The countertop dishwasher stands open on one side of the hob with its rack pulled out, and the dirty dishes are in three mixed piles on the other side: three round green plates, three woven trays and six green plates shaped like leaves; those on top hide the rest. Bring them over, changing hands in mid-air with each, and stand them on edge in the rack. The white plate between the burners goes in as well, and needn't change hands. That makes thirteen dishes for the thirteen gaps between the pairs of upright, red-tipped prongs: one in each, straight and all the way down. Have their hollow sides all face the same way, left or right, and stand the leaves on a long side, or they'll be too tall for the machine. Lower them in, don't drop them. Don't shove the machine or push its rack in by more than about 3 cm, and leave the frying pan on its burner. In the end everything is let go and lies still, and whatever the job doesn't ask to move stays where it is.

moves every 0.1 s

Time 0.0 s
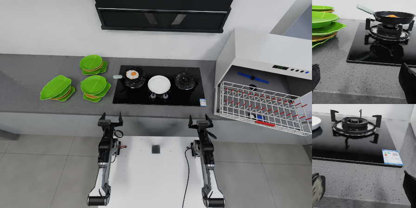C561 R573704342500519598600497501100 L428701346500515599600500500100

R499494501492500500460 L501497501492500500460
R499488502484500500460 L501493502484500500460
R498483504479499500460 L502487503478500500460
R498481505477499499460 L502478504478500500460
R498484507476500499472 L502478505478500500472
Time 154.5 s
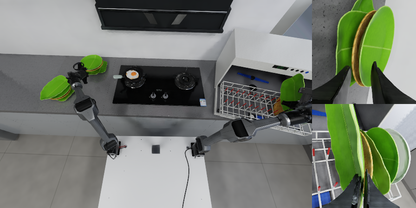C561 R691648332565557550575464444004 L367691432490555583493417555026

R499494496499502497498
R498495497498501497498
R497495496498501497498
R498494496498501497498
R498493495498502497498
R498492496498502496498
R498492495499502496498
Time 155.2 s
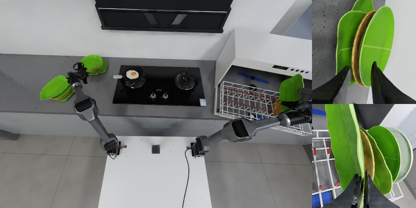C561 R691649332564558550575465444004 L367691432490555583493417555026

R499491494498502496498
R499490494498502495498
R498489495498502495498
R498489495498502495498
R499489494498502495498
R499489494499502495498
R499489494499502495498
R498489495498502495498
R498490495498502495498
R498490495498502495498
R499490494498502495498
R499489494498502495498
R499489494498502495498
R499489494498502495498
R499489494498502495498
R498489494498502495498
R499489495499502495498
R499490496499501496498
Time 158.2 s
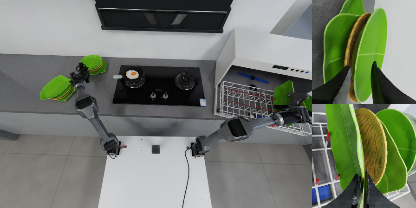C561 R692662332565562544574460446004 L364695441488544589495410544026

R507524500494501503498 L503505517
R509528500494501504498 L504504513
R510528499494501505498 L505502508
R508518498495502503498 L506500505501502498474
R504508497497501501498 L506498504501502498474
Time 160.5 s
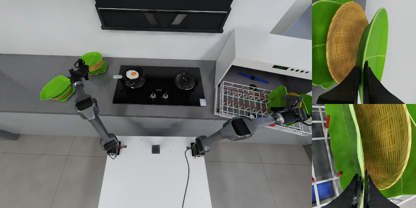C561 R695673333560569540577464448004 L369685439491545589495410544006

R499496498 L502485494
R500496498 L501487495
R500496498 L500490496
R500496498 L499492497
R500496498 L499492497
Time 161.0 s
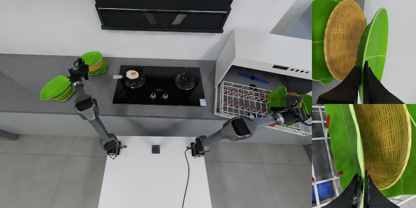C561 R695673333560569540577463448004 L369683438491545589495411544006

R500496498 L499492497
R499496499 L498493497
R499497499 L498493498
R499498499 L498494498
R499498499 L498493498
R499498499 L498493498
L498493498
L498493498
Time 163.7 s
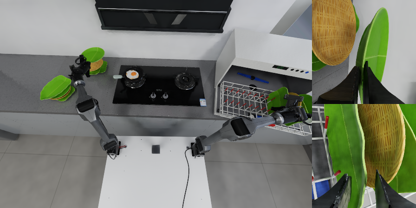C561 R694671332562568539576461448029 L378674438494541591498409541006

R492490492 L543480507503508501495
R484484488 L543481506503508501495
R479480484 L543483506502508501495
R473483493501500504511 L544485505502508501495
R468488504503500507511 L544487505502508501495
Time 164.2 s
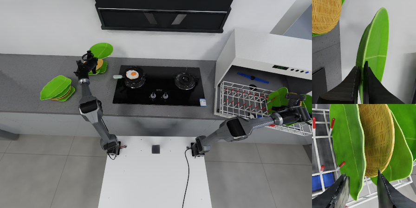C561 R687663329562568539576461448037 L395666440504538592504407538006

R466496516505500510506 L545487504502507500495
R466503523506500512500 L545489504502507500495
R466509528505500514500 L545492503501508500495
R467513528505500514500 L544494503501508500495
R468514528505500515500 L544496502500508500495
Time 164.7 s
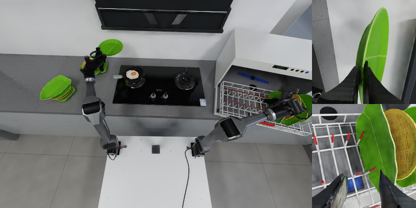C561 R673659340555570546579474445040 L413660440514535593509406534006

R468514528505500515500 L545497502500507499495
R468514528504501515500 L546498501500507499495
R467515528504501515500 L546498501500508499495
R467515527503501515500 L545500500500508499495
R467515526503501515500 L545501500500508499495
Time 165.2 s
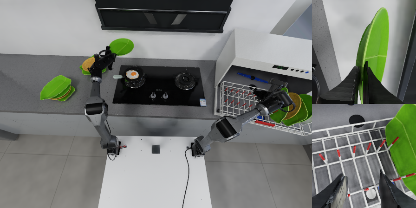C561 R659660352545573552582490443040 L432658439526535590512406533006

R467515525502502515500 L545502499500507499495
R467515525502502515500 L545503498500507499495
R467515524502502515500 L544504497499507499495
R466516524502502515500 L544504497500507499495
R466516523501502515500 L543505497500507499495
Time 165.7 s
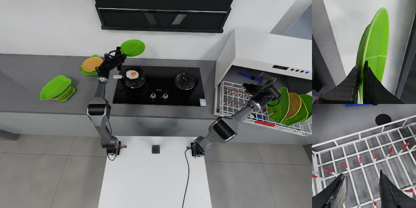C561 R645660363535575557581507442040 L451657436537535586514406532006

R465515523501502514500 L544506497499507499495
R465515522501502514500 L543506496499507499495
R465515521500502514500 L543506495499507499495
R466514521500502514500 L543506494500507499495
R466513520500502514500 L543507493499507499495
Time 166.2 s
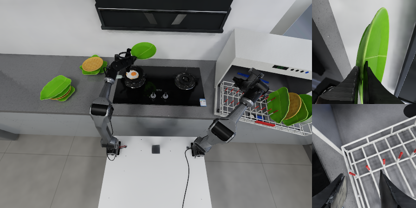C561 R629661373524575561578522441040 L469659432547536580517407532006

R465513519500503514500 L543508492499506499495
R465513519500503514500 L543509492499506499495
R464513519500503513500 L543509491499506499495
R465512519500502513500 L542509491499506499495
R465510519500502512500 L541510490499506499495
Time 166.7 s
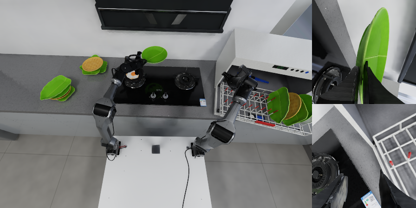C561 R612661380513575565571538441040 L486660425557538573520407532006

R465510518500503512500 L540512490499506499495
R465509518500503512500 L540513489498506499495
R465509517500503512500 L541514488498506499495
R465509517499502512500 L541514487498506499495
R464509516499502512500 L541516487498506500495
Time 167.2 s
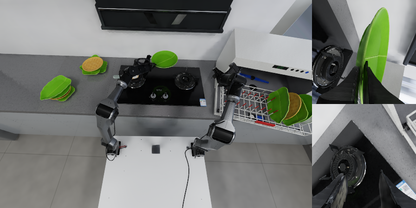C561 R595660386503573568562552442040 L503662417565538565522408532006

R464508515499502512500 L540517486497506500495
R464507515500502512500 L540518486497506500495
R464507514500502512500 L527516493498503500495
R463506514500502512500 L515514500
R462506514499502512500 L506511505
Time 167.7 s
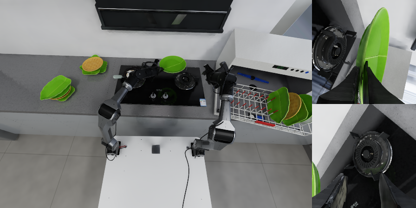C561 R578658391491570571551565443040 L514664410570540559524409532006

R462506513499502512500 L503510507
R462505513499501511500 L502511508
R462505513500501511500 L502510508
R462505513499501511500 L502510508
R462506514499501511500 L502510507
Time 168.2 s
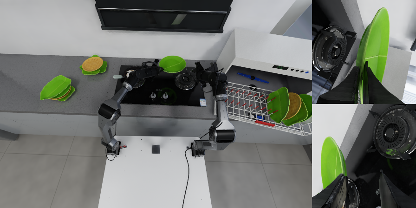C561 R559656393479565573538575445040 L514664410570540559524409533006

R476509512498501507500 L502510507
R478509513499501506500 L502510507
R479509513499501505500 L502510508
R478510514498501505500 L502510508
R485512513498500503500 L501509506
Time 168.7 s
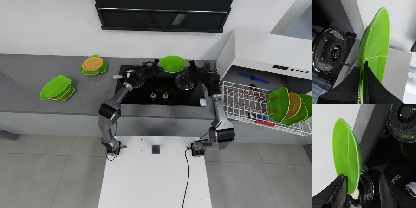C561 R549654394472561574528579446040 L514665411570540560524409533006

R489514514 L501507505
R490513514499500500500 L501507504
R490514515498501500500 L501506504
R491515514498501500500 L502506504
R492515514498500500500 L502505504
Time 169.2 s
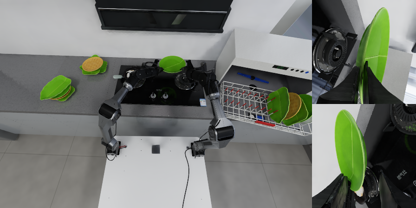C561 R544655396469560574525580446040 L514665411570540560524409533006

R493513514 L501505504
R493514513499500499500 L502505504
R493513513 L502505504
R496512512 L502505504
R499512511 L502505504
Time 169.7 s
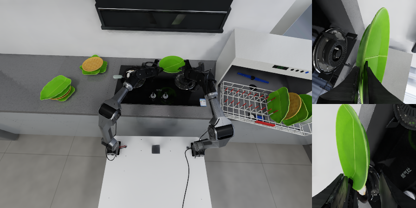C561 R541656397467559574523581446040 L514665411569540560524409533006

R501512510 L502505504
R502511510 L502505503
R502511510 L501504502
R501511510
R501511510
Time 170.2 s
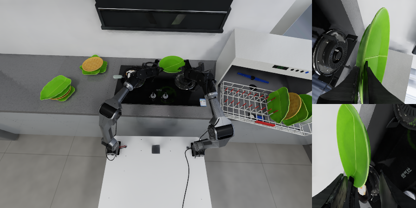C561 R541656397467559574523581446040 L514666412569540560524409533006

R501511510
R502511510
R502511510
R501509508
R501506506
R502506506
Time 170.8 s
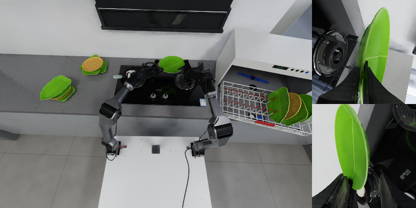C561 R541657398468560574524580445040 L514667412569540560524409533006

R501506506
R501506505
R501506506
R501506506
R501506505
R501506505
R501506505
R501506506
R502513512500499497500
R503518516501498497500
R503517514501498497500
R501515514
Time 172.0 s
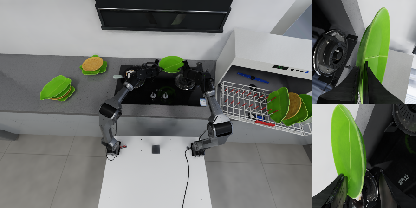C561 R541661401468560574527580447040 L514667412569540560524409533006

R499511513
R498510513
R497509512
R497507510
R496505509
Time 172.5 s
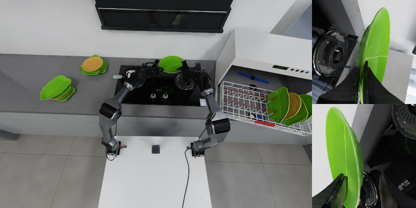C561 R541665405469561573527580446040 L514667412569540560524409533006

R496504509
R497503510
R497501508
R498499505
R499498503
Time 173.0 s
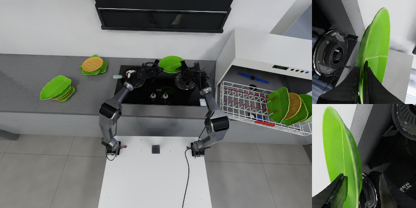C561 R540667407469561573527579445040 L514667412569540560524409533006

R500497502502500500460
R500497502502500500460
R500498502501499500475
R500499501500499499494
R500499501500499499494
R499499500500499499494
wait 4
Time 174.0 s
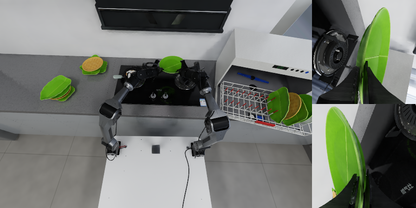C561 R540666408469560574527580446007 L514667412569540560524409533006

L500499499500500500531
L500499499500500500531
L500499499500500500522
R500496501
R500496501
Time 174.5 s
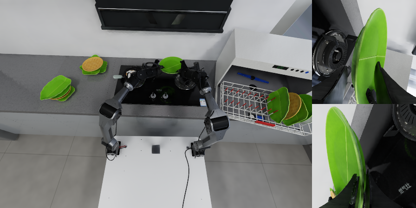C561 R540667408469561573528579446007 L514667412569540561524409533035

R500497501
R500497500
R500497500
R500498501
R500498501
R500497501
R500497501
R501498501
R501498500
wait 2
L494497494
L488494488
R514498495501499496494 L481491482
R527497489501498492494 L477490480
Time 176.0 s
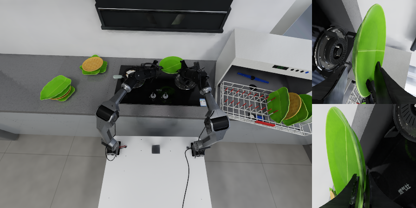C561 R541667408470561573531579447007 L511663407569539560524408532035

R538494485501498489494 L469490487500497500491
R542491483501498489494 L463492494500495501491
R541488483502499489494 L459495504500491501494
R539487482503499490494 L458498511499489501500
R537486483504500490494 L457500517498488501500
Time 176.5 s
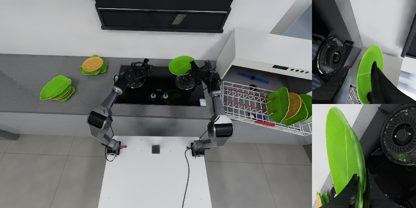C561 R558660401478562576544575451007 L496656406564538567521408532026

R537485484504500490494 L457502520498487502500
R536484484504500490494 L457503520498487502500
R535483484504501491494 L457501520499486501500
R534480484505501491494 L456500521500486501500
R533478484506501490494 L455499521500486501500
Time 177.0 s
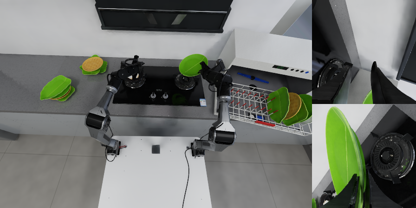C561 R573652394488559580555571456007 L479656412550540576517409537026

R532476484507502490494 L454500521500485501500
R532476484507502490494 L454499521500485501500
R532476484507503489494 L454499520501485501500
R531477484506503489494 L453499520501485501500
R530477484506503488494 L453501520501485501500
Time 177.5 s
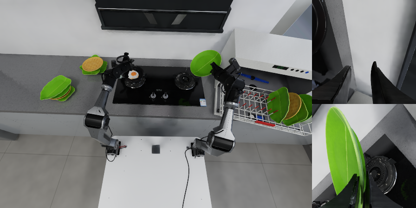C561 R587641386501551586566564461007 L462655418535542584511409540026

R530477484506504488494 L452501520501485501500
R530477483506504487494 L452503520501485501500
R530477483505505487494 L451505521500485501500
R529477483505505487494 L451508521500485501500
R529477483504505486494 L450511521499485501500
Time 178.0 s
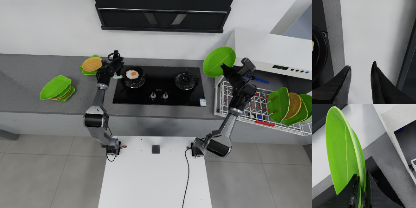C561 R600630376517542589576551461007 L444654423519542589503410542026

R530478483504506485494 L450513519499485501500
R530478483503506485494 L450513519499485502500
R531479482502507484494 L450514518499485502500
R532480482502508484494 L450515517499485502500
R534482483500508483494 L450517516499486502500
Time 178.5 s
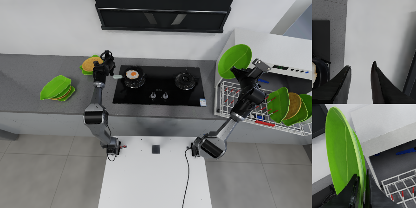C561 R611620365536533587583531454007 L426659427502546589495411546026

R536482483499509483494 L450517515499486502500
R538484484498509483494 L451518515499486502500
R540486484497509483494 L451519514499487502500
R542490486495509484494 L452521513498487502500
R545492487494509485494 L453523512498488503500
